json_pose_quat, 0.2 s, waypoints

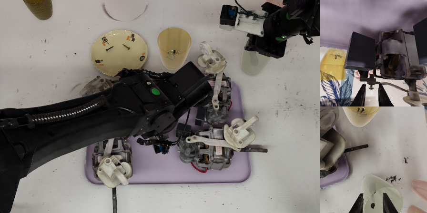R 453 -212 137, 35 26 -90, 93 -24 29, 26. L 339 39 106, 65 22 -72, -34 94 -1, 17. Camera -2 1 728, 44 -1 -90, -1 -100 0
{"right": {"position": [0.453, -0.212, 0.137], "rotation": [0.009, 0.756, 0.616, 0.221], "gripper": 0.026}, "left": {"position": [0.339, 0.039, 0.106], "rotation": [0.368, -0.163, 0.914, 0.058], "gripper": 0.017}}

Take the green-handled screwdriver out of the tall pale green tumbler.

{"right": {"position": [0.453, -0.212, 0.135], "rotation": [0.007, 0.755, 0.617, 0.221]}, "left": {"gripper": 0.016}}
